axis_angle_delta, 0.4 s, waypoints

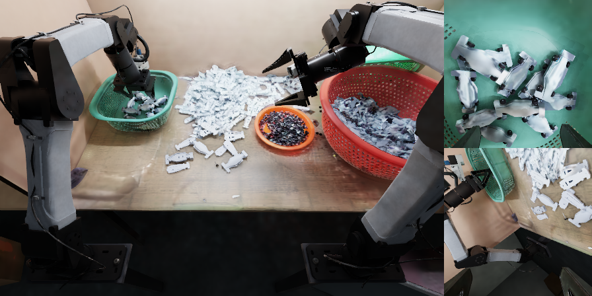R 354 -141 219, 3 86 -51, -44 -45 -78, 86. L 500 261 73, 17 -5 -98, -9 -100 3, 76. Camera -84 -11 549, 60 0 -80, 0 -100 0

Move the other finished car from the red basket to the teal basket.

right position: 0.0 0.0 0.0; gripper: 8.6
left position: 1.3 1.7 7.9; rotation: 0.37 -0.89 0.27 5.6; gripper: 7.6
